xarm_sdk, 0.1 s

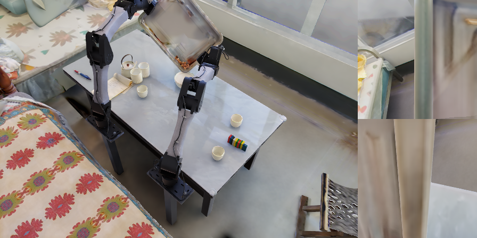R 602 93 162, 53 76 -37, 34 -59 -73, 10. L 545 379 403, 95 12 -30, -4 -88 -47, 10. Camera -387 -638 1106, 47 43 -77, 68 -74 0
right.set_servo_cartesian([602.3, 93.1, 162.4, -116.6, -34.9, -19.0])
right.set_gripper_position(95)
left.set_servo_cartesian([544.8, 378.7, 402.8, -122.9, -56.3, -54.4])
left.set_gripper_position(97)

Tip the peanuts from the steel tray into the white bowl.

right.set_servo_cartesian([602.4, 93.1, 165.5, -115.7, -34.4, -19.2])
right.set_gripper_position(0)
left.set_servo_cartesian([541.1, 378.4, 408.8, -121.6, -55.8, -55.1])
left.set_gripper_position(0)
